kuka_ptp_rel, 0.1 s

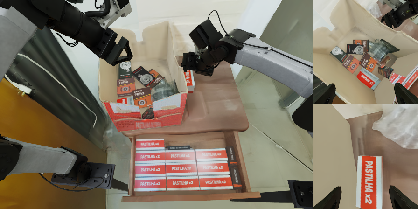R joints 47 145 137 -53 3 44, 418 38 99, 38 33 -87, 10 -95 -31, 74. L joints -19 81 98 -75 12 17, 296 264 314, 42 -35 -83, -63 -78 1, 92. Camera -56 113 649, 48 8 -87, 9 -100 -4

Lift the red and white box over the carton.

R: PTP_REL {A1 -0.01, A2 0.19, A3 0.16, A4 -0.20, A5 0.02, A6 -0.01}
R: GRIP(74.1)
